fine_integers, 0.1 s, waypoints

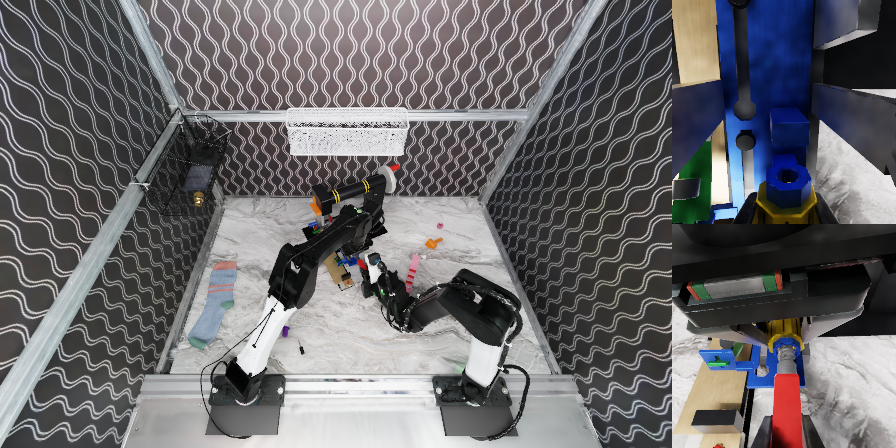R 346 -31 71, 84 41 -35, 42 -91 -3, 16. L 418 4 76, 24 2 -97, 44 -89 9, 30. Camera -125 62 900, 63 0 -78, 0 -100 0
34595,-3126,7119,-23243,-4869,-16039,1578,41757,389,7596,29964,7184,3634,2952

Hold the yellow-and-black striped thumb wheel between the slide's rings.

34802,-2990,7380,-23254,-4916,-16058,0,41295,105,7686,30018,7090,3507,0
